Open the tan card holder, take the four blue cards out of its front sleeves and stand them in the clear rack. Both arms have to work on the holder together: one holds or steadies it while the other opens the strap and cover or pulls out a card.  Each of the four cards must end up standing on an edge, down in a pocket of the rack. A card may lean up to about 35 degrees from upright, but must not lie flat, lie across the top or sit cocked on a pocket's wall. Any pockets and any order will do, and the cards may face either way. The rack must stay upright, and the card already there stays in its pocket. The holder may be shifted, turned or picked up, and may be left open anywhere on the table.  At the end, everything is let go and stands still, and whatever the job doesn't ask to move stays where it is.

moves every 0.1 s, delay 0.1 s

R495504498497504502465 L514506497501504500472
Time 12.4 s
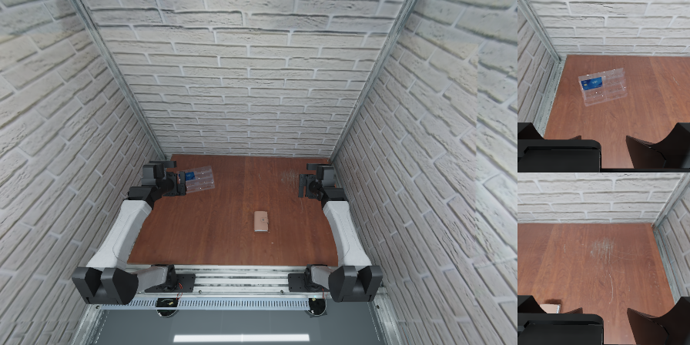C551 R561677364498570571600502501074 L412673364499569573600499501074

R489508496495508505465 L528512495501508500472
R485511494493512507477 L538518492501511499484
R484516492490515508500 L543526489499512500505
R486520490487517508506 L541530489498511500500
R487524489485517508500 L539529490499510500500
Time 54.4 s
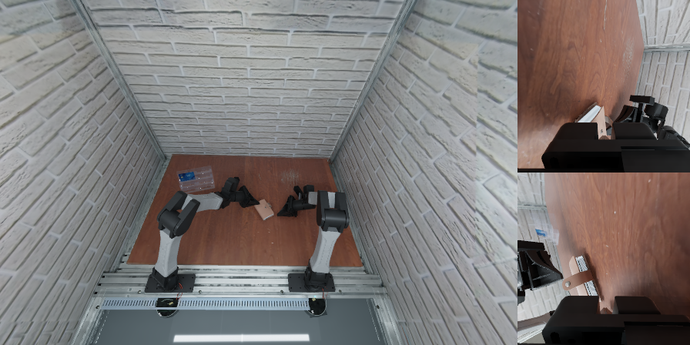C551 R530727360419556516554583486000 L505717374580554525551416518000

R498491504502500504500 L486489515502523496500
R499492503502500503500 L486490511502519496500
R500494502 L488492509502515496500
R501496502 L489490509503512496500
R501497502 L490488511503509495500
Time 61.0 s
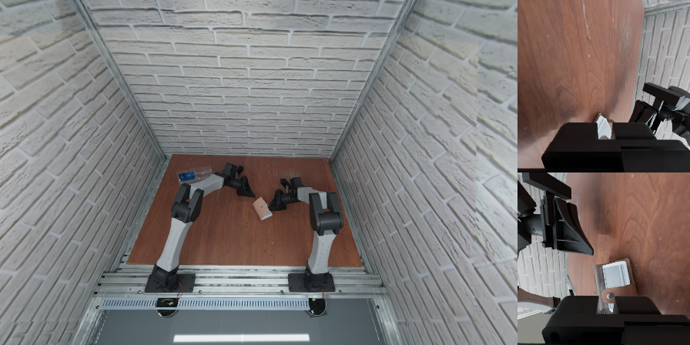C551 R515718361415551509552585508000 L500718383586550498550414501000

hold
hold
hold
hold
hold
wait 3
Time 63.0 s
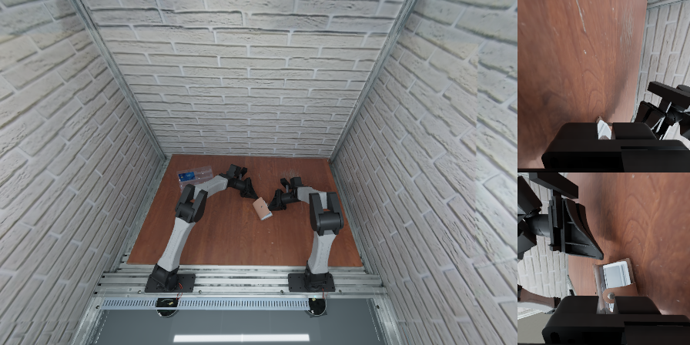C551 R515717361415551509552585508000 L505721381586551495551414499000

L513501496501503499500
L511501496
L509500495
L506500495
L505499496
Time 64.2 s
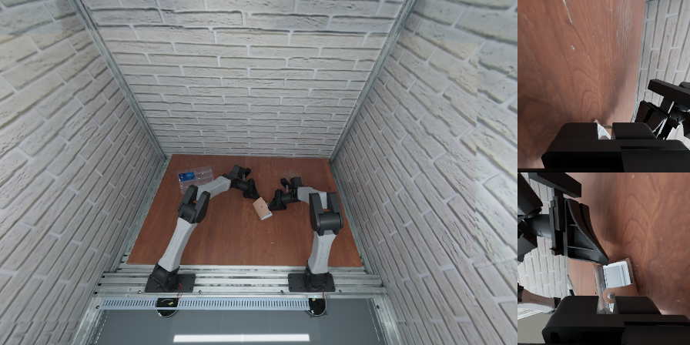C551 R515717361415551509552585508000 L508722380586550493550414496000

hold
L502501498
L505503496500501500500
L506505495
L506507494499502500500
L505510495
L505511496499501501500
L504510497499501500500
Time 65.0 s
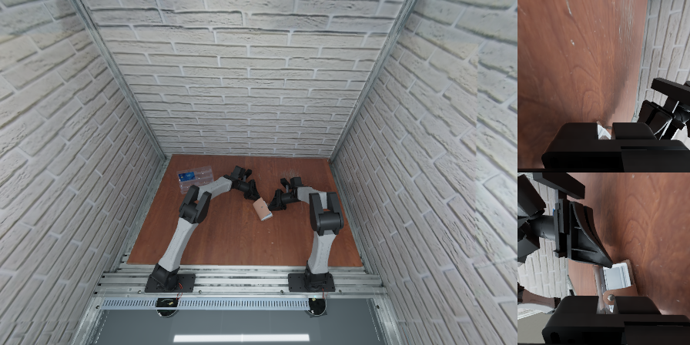C551 R515717361415551509552585508000 L509723379586551492551414497000

L503511497499501501500
L503512497
L503512497
L502512497
L501512496
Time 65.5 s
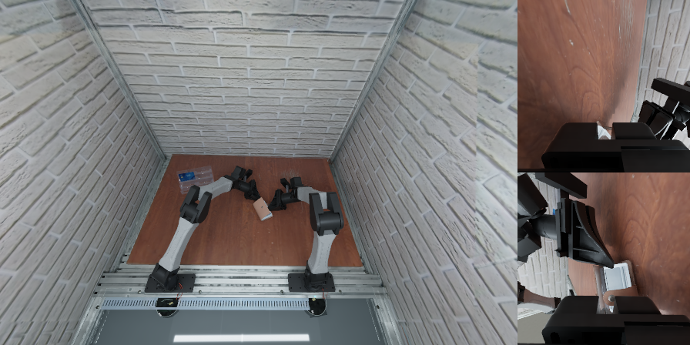C551 R515717361415551509552585508000 L510723379586550491549413497000

L501512496
L501512496
L501512496
L501511496
L501511497
L501511496
L501510496
L501510496
L501510496
L501510496
L501510496
L501510496
L501510496
L501510496
R497499499501499500500 L501510496
R494497498502498500500 L501510496
R493496498502497500500 L501510493
R491495497502497500500 L500510490497501502500
R492495498502497500500 L500510489497501502500
R495496499 L500513489497501503500
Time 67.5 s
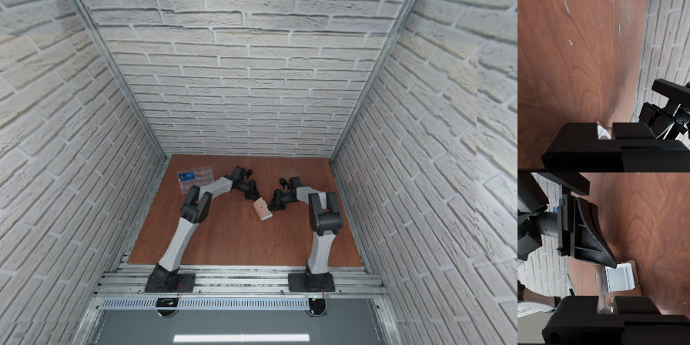C551 R513717360415551507552585510000 L510723379587549491549413497000

R497497500 L500515488496501503500
R498497500 L500515488496501503500
R498497499 L500515488496501503500
R498498499 L500515488496501503500
R498498499 L500515488496501503500
R498498499 L500515488496501503500
L500515488496501503500
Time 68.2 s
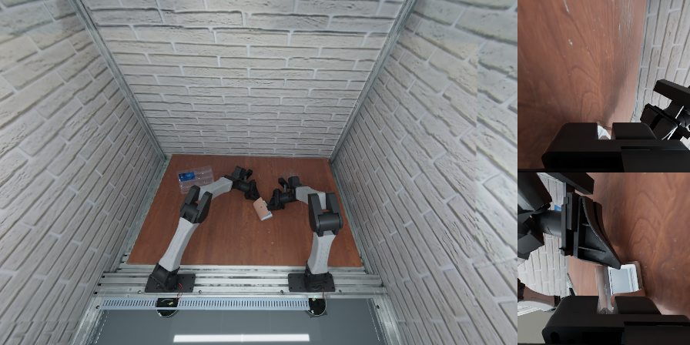C551 R512716360415552507552585511000 L510723379587549491549413497000

L500515489496501503500
L500515489496501503500
L500515489496501503500
L500515488496501503500
L500515489496501503500
L500515489496501503500
L500515489496501503500
R499498500497508501500 L500515489496501503500
R498497499494515500500 L500515488496501503500
R495498497491521500500 L500515488496501503500
R492501498489525500500 L500515489497500503500
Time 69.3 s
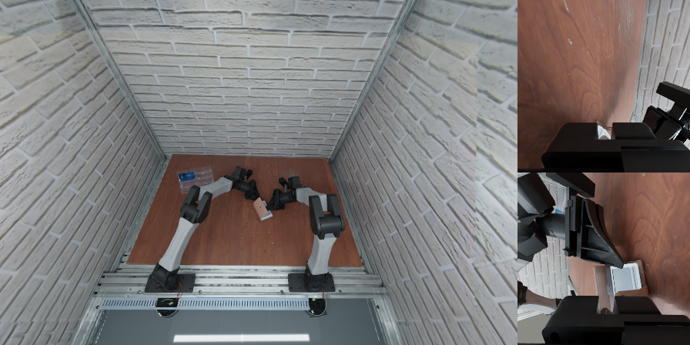C551 R512714359416552513553585504000 L510723379587549490548413497000

R489505499488527500500 L499514490497500504500
R487506500489528500500 L499515491497500504500
R484508499491529499500 L498515491497500505500
R481509497494531497500 L498515491497500505500
R482512496495532496500 L498515492497500505500
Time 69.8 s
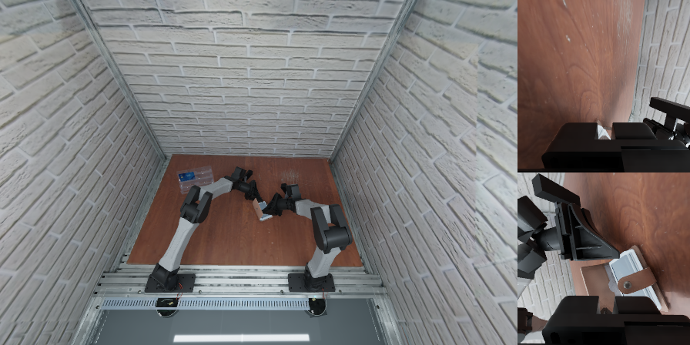C551 R506714355424557530553582479000 L511723378588547489547412497000

R484515496495533495500 L498515492497500505500
R489519498495533495500 L498515492498499506500
R494521499494532495500 L498514493498499505500
R500519501495526496500 L498514493498499506500
R504520502495523496500 L498514494498499506500
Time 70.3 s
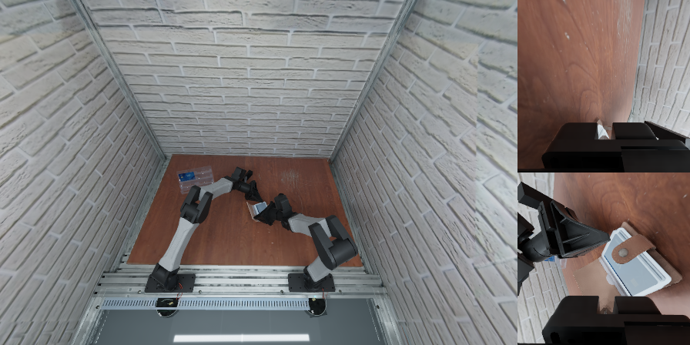C551 R498718351440564548551577460000 L511723378588547489547412497000

R506520501495521496500 L498514494498499506500
R505521498496519496500 L498514494498499506500
R506520497496516497500 L498514494498499506500
R507520497496515497500 L498514494498499506500
R508521496495514497500 L498514494498499506500
